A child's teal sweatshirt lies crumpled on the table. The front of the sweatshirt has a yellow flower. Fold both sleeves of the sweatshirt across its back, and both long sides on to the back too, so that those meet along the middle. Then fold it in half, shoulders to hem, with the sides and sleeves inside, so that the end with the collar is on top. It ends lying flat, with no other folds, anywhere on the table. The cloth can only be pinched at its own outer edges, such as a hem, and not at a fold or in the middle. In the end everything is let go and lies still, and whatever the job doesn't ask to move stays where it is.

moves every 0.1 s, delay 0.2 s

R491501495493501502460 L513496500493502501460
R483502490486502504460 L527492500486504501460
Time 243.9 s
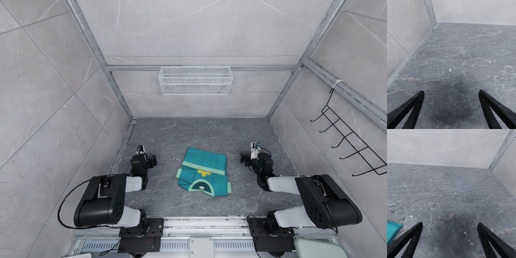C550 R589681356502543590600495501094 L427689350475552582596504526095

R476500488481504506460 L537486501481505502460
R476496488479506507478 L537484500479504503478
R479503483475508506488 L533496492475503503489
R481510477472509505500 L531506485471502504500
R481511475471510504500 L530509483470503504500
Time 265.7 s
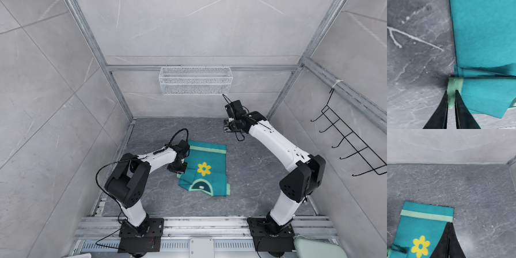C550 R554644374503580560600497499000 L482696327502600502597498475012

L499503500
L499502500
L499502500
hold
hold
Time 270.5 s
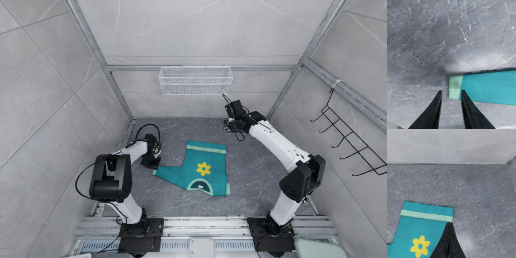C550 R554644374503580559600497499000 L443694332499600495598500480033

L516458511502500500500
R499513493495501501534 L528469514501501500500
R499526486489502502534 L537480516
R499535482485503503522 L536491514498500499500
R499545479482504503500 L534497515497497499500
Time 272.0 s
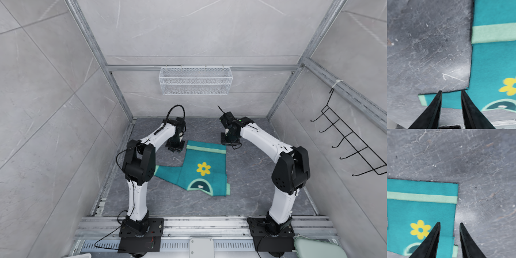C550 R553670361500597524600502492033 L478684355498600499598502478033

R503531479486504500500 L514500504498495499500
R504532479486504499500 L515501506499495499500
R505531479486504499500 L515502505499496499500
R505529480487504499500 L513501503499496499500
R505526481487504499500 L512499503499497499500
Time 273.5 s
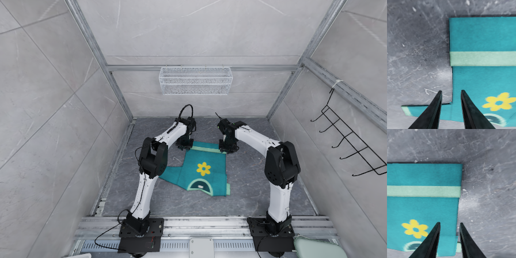C550 R552683355498600505599503486033 L490689361497600498599502484033

R504509490495501498500 L503496499
R501503495 L502498498
L501500498
hold
hold
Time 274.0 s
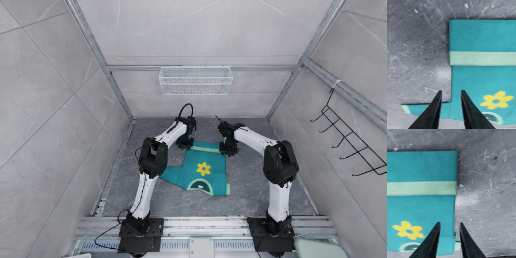C550 R553687352500600499599500484033 L490688361498600498599501486033

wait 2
R500502501 L501503500
R500505501 L502506500
R500507502 L503508500
R499510501 L503511500
R500511501 L503512499
R499511501 L502513499
R499510502 L502513499
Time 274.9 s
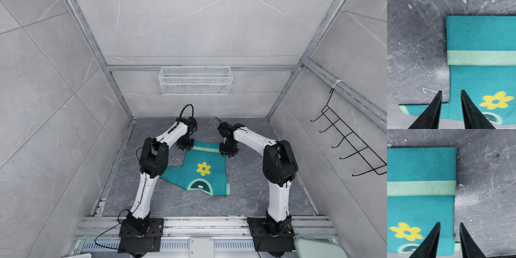C550 R553689351500600497599499484033 L491690360498600497599501485033

R499510502 L501513500
R500510502 L501513501
R500511501 L500514500
R499511501 L500514500
R499511502 L499515500
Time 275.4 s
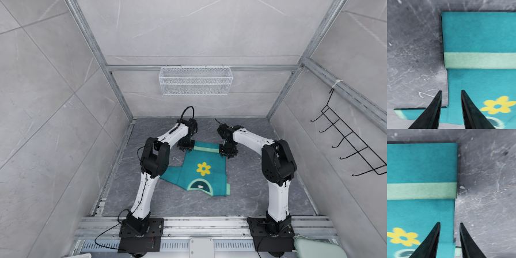C550 R553692351500600497599499484033 L492693360498600497599501485033

R499511503 L500514500
R500512502 L500514500
R499512502 L500514500
R499510501 L500513501
R499510502 L499513500
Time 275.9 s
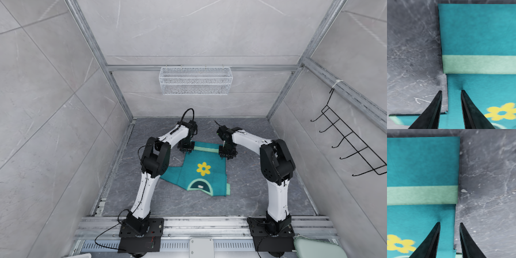C550 R553696351500600497599499484033 L492696360498600497599502485033

R499510502 L499513500
R500500500500500500500 L500500500
hold
R500499500
R500498502
R500497502
R499498502
R499501502
R499504502
R499506502
R498509502
R499512502
R499515501
R499518502
R500500500
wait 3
R499502502501500500466 L500501500500500500466
R499502502501500500467 L500502500500500500466
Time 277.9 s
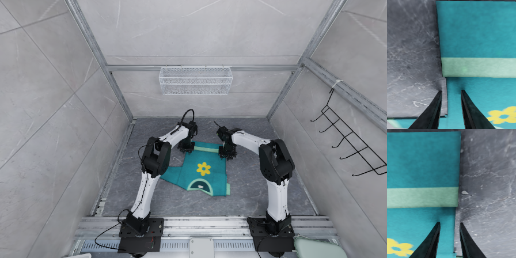C550 R553697351500600497599499484033 L492698360498600497599501486033

R500503500500500499485 L498503501500500500486
R500502501500500500489 L499502500499500500489
R500502501500500500489 L499502500499500500489
R500502501500500500489 L499502500499500500489
R499502501 L499502500
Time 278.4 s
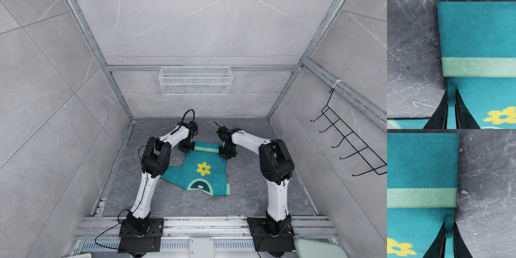C550 R554697351501600497599499484011 L492698360498600497599501485012

L499502500
L499502500
L499502500
L499502500
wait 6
R503487516501498500490 L495487512500499499490
R507472532501497501490 L490473524500497497490
R508458545503495501490 L487459535501496495490
R512447547503494501490 L482448537502495494490
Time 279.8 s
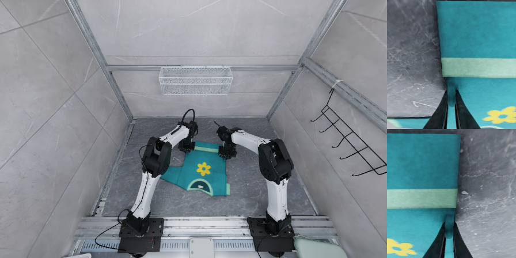C550 R553696354501600496599498485011 L492697363499600496599501486012

R511446536505494502490 L482445529506496498490
R509451524505493503490 L485450518509497502490
R507456515506493505490 L488455510513498507490
R503456518510494507490 L490456515519498509490
R501454522513494509490 L492448521525497510490
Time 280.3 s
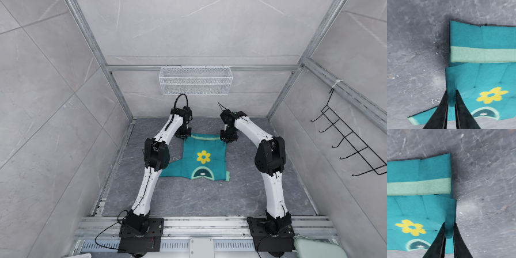C550 R555681373496600507599505488011 L488683378505600506600496492012

R499451526516495510490 L494435528531496509490
R497445531519495511490 L495424534536495508490
R497454524516496509490 L495434529530496506490
R497451525517496509490 L493436529529495506490
R497450524519496505490 L493438527528495503490
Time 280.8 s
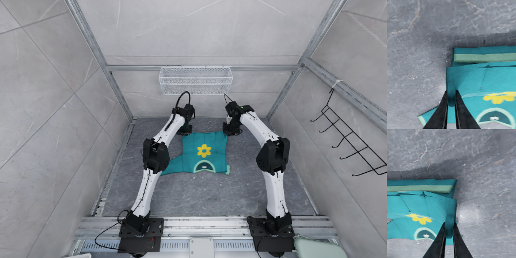C550 R556669383486597520599516493011 L487674384492596528599510493012

R496443528523497501490 L493433527529496499490
R497441529526498495490 L493426526529497494490
R498449522522499495490 L495430522526498494490
R500448522524500492490 L496429522525498492490
R498444522526500489490 L494432521525499490490
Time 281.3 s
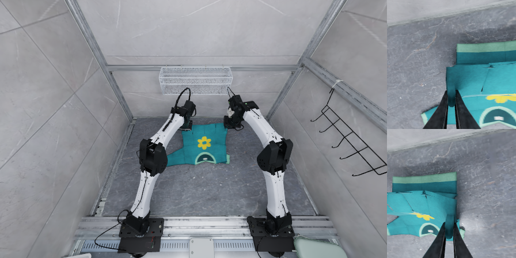C550 R555661390484593533598518497011 L487667390490590543599512496012

R498435525531501487490 L492431522525499489490
R499427526533501486490 L491426523526500487490
R501432520529501490490 L494429521524500489490
R504428520529502490490 L496428519524500488490
R506427521530503489490 L497427518525501487490
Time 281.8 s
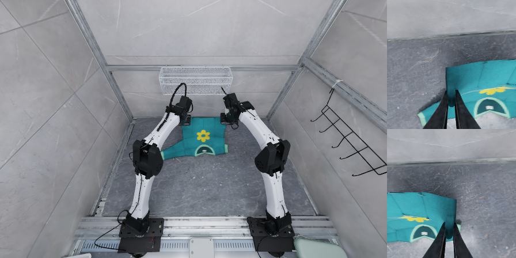C550 R553655397497586551600503500011 L486657396498583556600504498012

R504423523533503487490 L496424519526501486490
R503429517528502490490 L495429516523500488490
R503437510522502495490 L495434512521500491490
R506443505518502498490 L497442507517500494490
R506447502515502500490 L497447504515500495490
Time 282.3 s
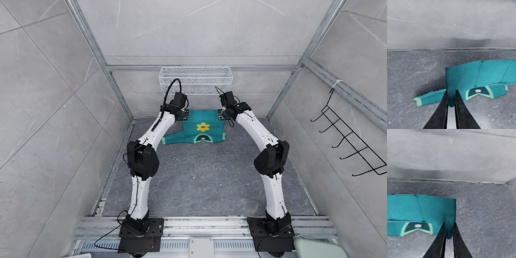C550 R552647404509573568599488500011 L485649402507574567600493497012

R505448500514502501490 L496448503515499496490
R504449499514501501490 L496448503515499496490
R503452499512501502490 L495451502514499496490
R502462498510501502490 L495460502511499497490
R500479499506500501490 L496475502507499499490
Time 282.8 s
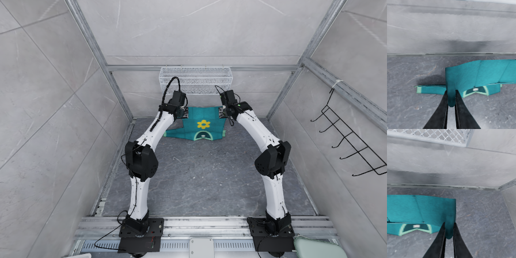C550 R554641405511568572599487498011 L486644402509570571599490496012

R499493501 L498493502
R498504501 L500504502
R499509500 L500505501
R499508500 L500505501
R500508500 L500505501
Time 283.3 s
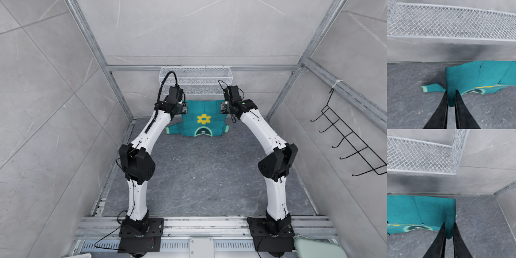C550 R554631405510562578599489496011 L485634403511563577599488496012

R499507500 L500505501
R499507500 L501505501
R500505500 L501505501
R499504500 L501505501
R499503501 L501505501
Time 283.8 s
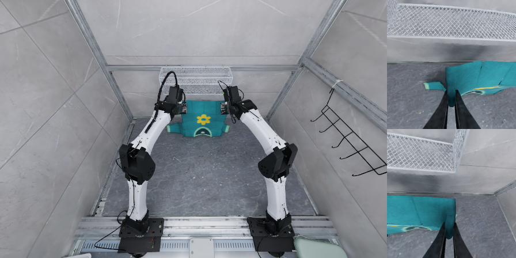C550 R554632404510562578599488496011 L485634403510563577599489496012

R499503500 L501505500
R499503501 L501504500
R499503500 L501502500
R499503501
R499503501
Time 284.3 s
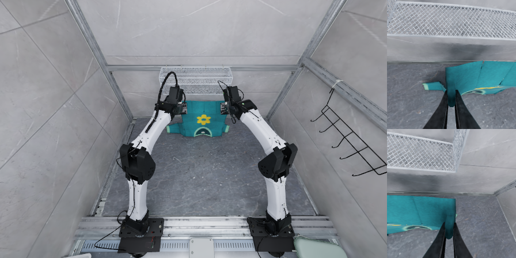C550 R554632404510562578599488496011 L485635403510564576599489496012

R500503501
R500503500
R499503500
R499503500
R500503500
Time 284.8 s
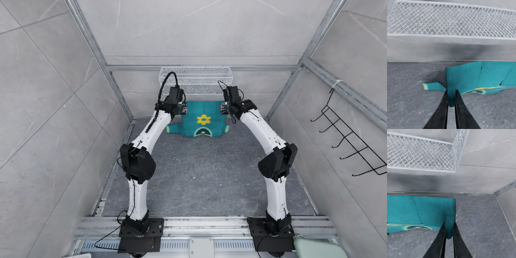C550 R554632404510562578599488496011 L485636403510564576599489496012

R500502500
R499502500
R499502500
R500502500
hold
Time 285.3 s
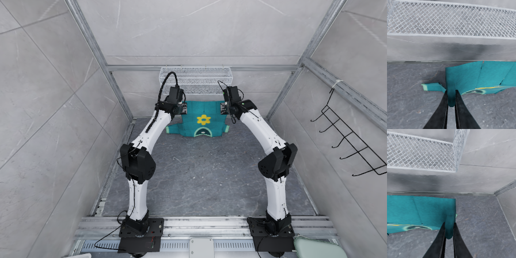C550 R554633405510562577599488497011 L485636403510564576599489496012

hold
hold
hold
hold
R500507486494499504490 L500507486494498504490
R500514473488497508490 L499515473489497508490
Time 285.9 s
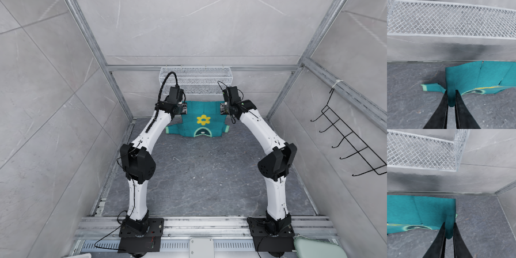C550 R554633405510563577599488497011 L485635403510564576599489496012

R501511472489498508490 L498515473489496508490
R502500464488499510490 L499516465486497507490
R502491459488499511490 L497516460483496507490
R503487465491500510490 L495511466486496505490
R503493461487501507490 L495509461483497503490
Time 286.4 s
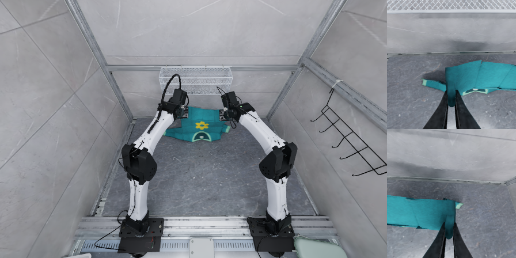C550 R552644397504575566600492502011 L485641396503573568600498499012

R504499457483502505490 L496513457480497501490
R505499464485502503490 L496512463483498501490
R505499461484502503490 L499519459480498500490
R505501459482502502490 L500526455476499500490
R504509454477502502490 L501529450472499499490
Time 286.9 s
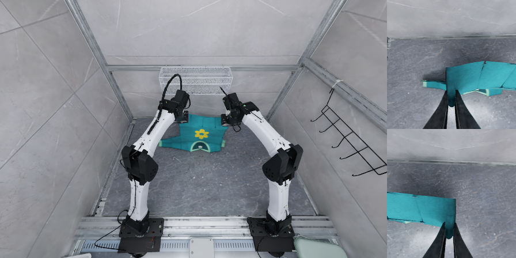C550 R553647385500586551600498503011 L483643384498584554600502501012

R504512451475502501490 L501532449470499499490
R503521451474502501490 L501538447469499499490
R503531450472502500490 L500541445469499500490
R502527459478501499490 L501533454475499500490
R502530460480501499490 L500537455477499501490
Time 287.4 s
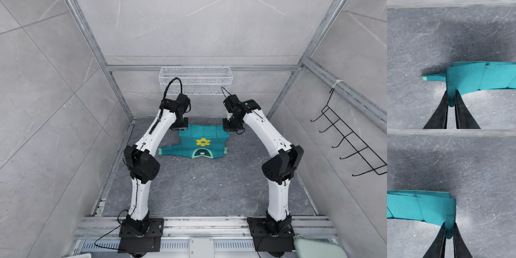C550 R554650372499596530600501502011 L484650371498595531600501501012

R501533460482501499490 L500538455479499500490
R501533459483501500490 L500541453479499500490
R500527464489501501490 L501535457485499498490
R498520469494502503490 L503527462491498497490
R498517472497502503490 L503525465494498497490
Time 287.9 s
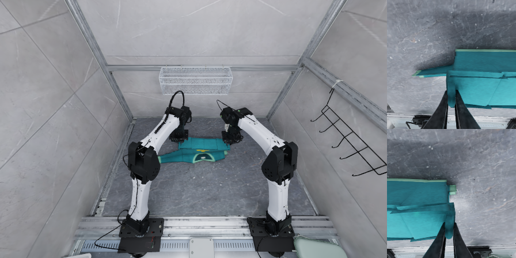C550 R555669357502600501600498502011 L483669356495600503600505500012

R497521476499502503490 L504528470497498497490
R497525479 L504532473498498497490
R497527481 L503534474499498498490
R491527486502501502490 L509535479499498498490
R485527491503501502490 L514535482500498497490
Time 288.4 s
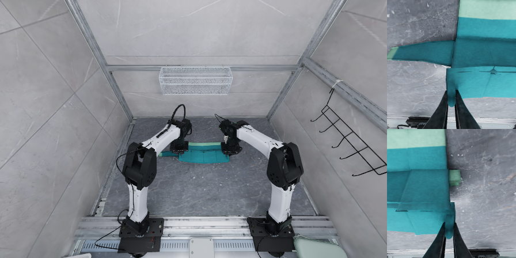C550 R555682347501600497600499502011 L483681347496600498600504500012

R482526494503502503490 L517534485500498497490
R487517496502502502490 L512524486499497498490
R494509497 L506514488497497499490
R498504497 L501509488496497500490
R501503494497502500490 L498509486494497501490
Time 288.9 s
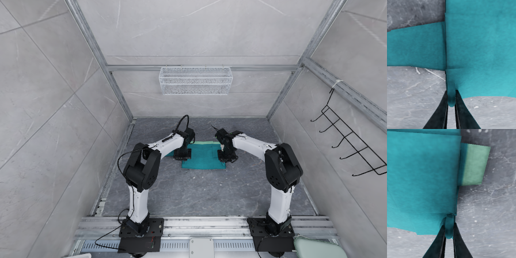C550 R550692345499600501600501502011 L488692344499600503600501500012

R502503491496501499523 L497509484494498501523
R502503491496501499523 L497509483493498501523
R502502492496501499519 L497509484493499501518
R502502494497500499500 L497506487495499501500
R502501495 L498504491496500501500
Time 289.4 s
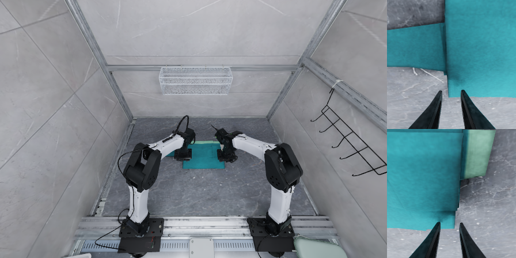C550 R550693345498600502600502501033 L488693343499600502600501502033

R501500497 L498503493497500501500
R501483498 L499483497
R500465499 L499465498
R496459506501496500500 L491454500
R492458514504493501500 L484448502504499499500
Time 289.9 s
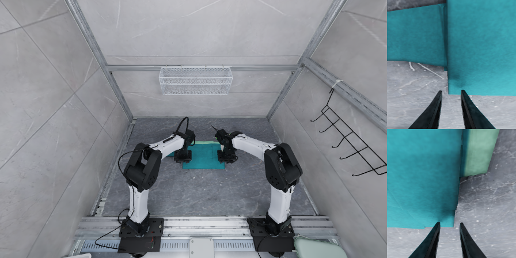C550 R551692342501600497600499500034 L488692340497600496600503502033

R494470511504493501500 L483458500504500499500
R496480509503488500500 L472466500505499500500
R496485509503484499500 L462475501506499500500
R494485514505482500500 L458481501506499500500
R492489518506481500500 L453483500507499501500
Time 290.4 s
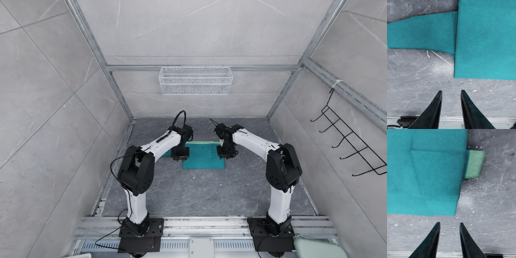C550 R548683345499600499600501507034 L484682339498600497600502504033

R493494519506480499500 L454484503509499501500
R493497520506480499500 L456485504509499501500
R492498521506479499500 L455485505510498501500
R491497523507478499500 L454486506510498501500
R491496523507479499500 L456487505510499502500
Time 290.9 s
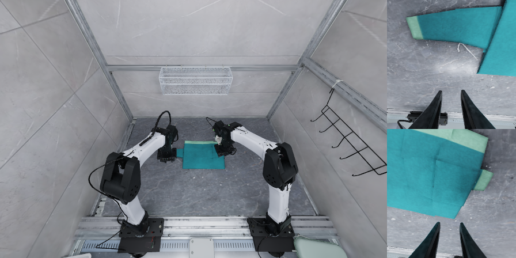C550 R545682349499600501596501527034 L466680336498600497599503510033

R491496523508479498500 L454486506510498502500
R491496524508479498500 L454486506511498502500
R491496524508480498500 L455487505510498502500
R490496525508479499500 L454487504510497502500
R490495526508479499500 L454487505510498503500
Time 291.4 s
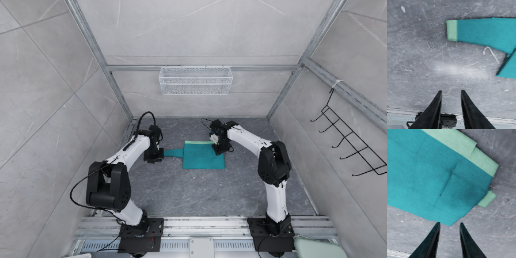C550 R542683354499600503587499548034 L450678334498600502598502517033

R490495525508479499500 L455487504510498503500
R490495526509479498500 L454487504510498503500
R490495525509479498500 L453487504510497502500
R490494525509480498500 L455487504510497502500
R488494527509477498500 L470488505509500502500
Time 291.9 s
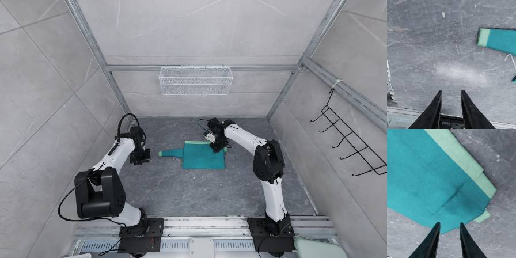C550 R539684360499600507574496567034 L433677333497600506597501526033

R487494530509475497500 L485489507508503502500
R486494531510472496500 L494489508507504503500
R487495530509471495500 L496490507507503502500
R488496528509471495500 L496490507507502502500
R488496529509471495500 L496490507507502502500
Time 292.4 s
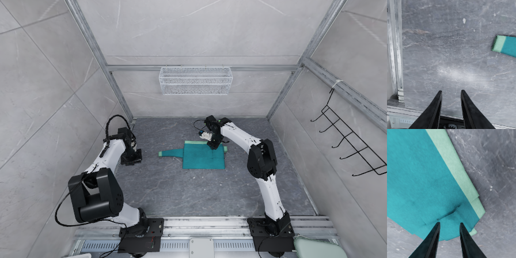C550 R534685368498599513554490584034 L424676332496600508596501529033

R489498527508472494500 L497490507506501502500
R490498525508475494500 L498494505504501502500
R491498521507478495500 L498498503
R495497514506484496500 L499499502
R496495513506487497500
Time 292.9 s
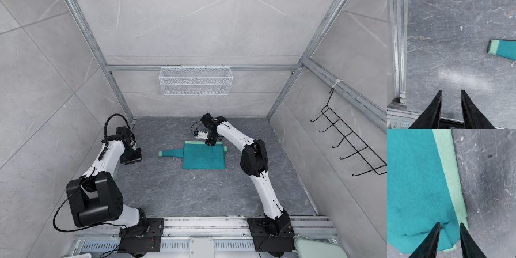C550 R529687377498598519522482596034 L423674334495599514596501527033

R496495514506489497500
R495495516506489497500
R494497517506489497500
R495497515505489497500
R496496513505490497500
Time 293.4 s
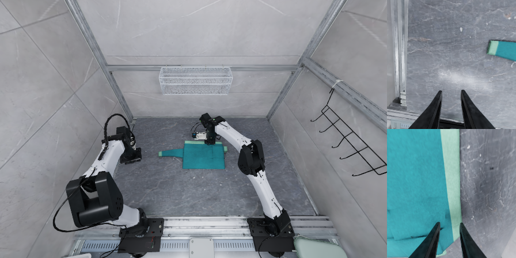C550 R527688379498598521510480597034 L423674334495599514596501527033

R498495511505492498500
R499493508504495499500
R499493508504497499500
R499493508504498500500
R499493508504498500500
